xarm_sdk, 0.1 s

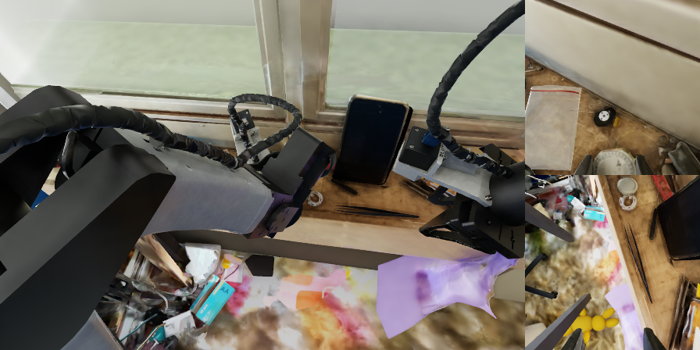R 253 -122 135, 11 45 -89, 96 -28 -3, 43. L 361 138 11, 65 39 -65, 51 -86 -1, 31. Camera 64 22 536, 47 16 -87, 17 -98 -9
right.set_servo_cartesian([252.8, -122.1, 134.6, -178.4, -27.5, 72.9])
right.set_gripper_position(393)
left.set_servo_cartesian([360.8, 138.1, 11.2, -179.4, -49.7, 30.4])
left.set_gripper_position(279)

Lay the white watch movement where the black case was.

right.set_gripper_position(401)
left.set_servo_cartesian([368.3, 138.2, 47.0, -182.9, -52.1, 33.7])
left.set_gripper_position(237)
